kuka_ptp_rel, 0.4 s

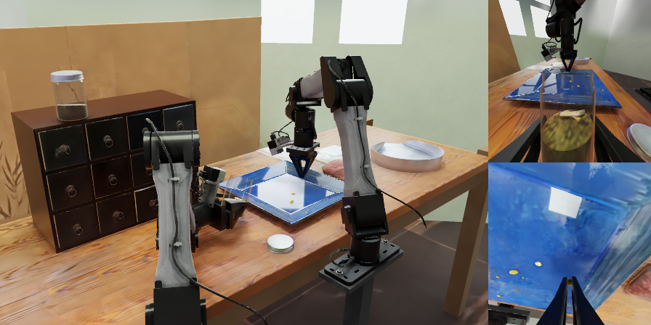R joints -28 118 94 -67 0 -45, 340 -418 57, -3 3 -100, 28 -96 -4, 7. L joints -34 132 50 82 52 -1, 312 -128 69, 6 -100 -2, -100 -6 2, 63. Camera -430 494 559, 70 -62 -37, -66 -75 0

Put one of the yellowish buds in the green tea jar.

R: PTP_REL {A1 6.00, A2 -4.99, A3 4.84, A4 -12.88, A5 -11.00, A6 27.00}
R: GRIP(7.2)
L: GRIP(22.2)
